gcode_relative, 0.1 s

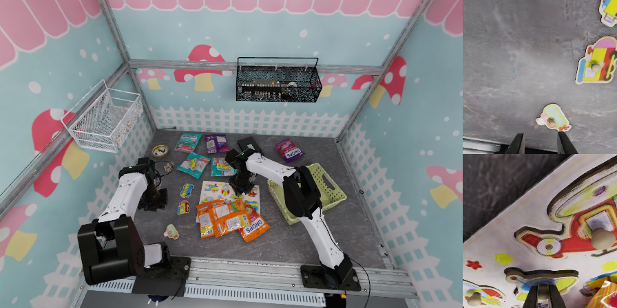R 314 36 23, -14 12 -98, -62 -78 0, 11. L 190 355 101, 0 -1 -100, 26 -97 0, 28. Camera -117 55 833, 64 3 -77, 6 -100 1

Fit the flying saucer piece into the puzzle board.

T1 G91 G1 X0.3 Y0.3 Z-0.3 A0.0 B0.0 C0.0 S7.0
T2 G91 G1 X0.0 Y0.0 Z0.0 A0.0 B0.0 C0.0 S28.0
